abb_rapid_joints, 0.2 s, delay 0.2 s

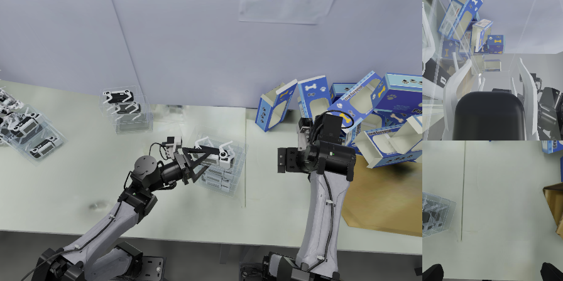R joints -12 76 97 -84 -6 -11, 275 -267 294, 46 3 -89, 1 -100 -2, 91. L joints -25 61 35 27 36 -91, 276 -4 287, 49 -87 -1, 1 0 100, 58. Camera -102 -45 960, 55 4 -84, 6 -100 -1
T_ROB_R: MoveAbsJ [-12.1,76.1,97.1,-83.8,-6.3,-11.0], vmax, fine, tool0;
T_ROB_R: g_MoveTo 91.2;
T_ROB_L: MoveAbsJ [-25.4,60.6,34.7,26.8,35.8,-91.2], vmax, fine, tool0;
T_ROB_L: g_MoveTo 58.4;

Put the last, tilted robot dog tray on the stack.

T_ROB_R: g_MoveTo 91.9;
T_ROB_L: MoveAbsJ [-25.8,60.6,34.2,30.6,34.9,-90.8], vmax, fine, tool0;
T_ROB_L: g_MoveTo 17.6;
